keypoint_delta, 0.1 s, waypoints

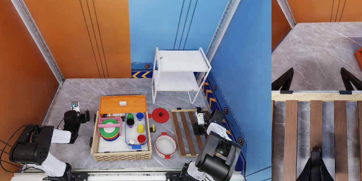R 373 840 412, -2 88 47, 100 0 3, 16. L -375 810 521, -16 41 90, 99 9 14, 97. Camera 891, -1 76 65, 100 1 0

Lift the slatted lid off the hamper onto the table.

R501501501516499503484499502 L500500500
